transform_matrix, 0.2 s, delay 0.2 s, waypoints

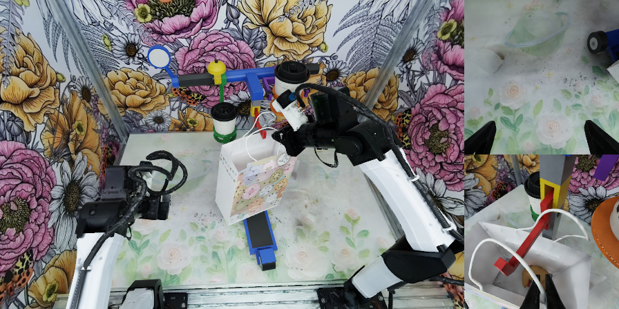R 340 -66 397, 59 56 -59, 68 -73 -2, 7. L 234 296 236, 57 -8 -82, -14 -99 0, 94. Camera -109 72 860, 64 -2 -77, -3 -100 0
right matrix: 0.440 0.679 0.587 0.340 0.390 -0.734 0.557 -0.066 0.809 -0.016 -0.588 0.397; gripper: 0.007
left matrix: 0.813 -0.139 0.566 0.234 -0.116 -0.990 -0.077 0.296 0.571 -0.003 -0.821 0.236; gripper: 0.094

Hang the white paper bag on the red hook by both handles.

right matrix: 0.429 0.668 0.609 0.340 0.378 -0.745 0.550 -0.069 0.821 -0.006 -0.571 0.387; gripper: 0.000
left matrix: 0.821 -0.134 0.555 0.234 -0.113 -0.991 -0.074 0.296 0.560 -0.002 -0.829 0.236
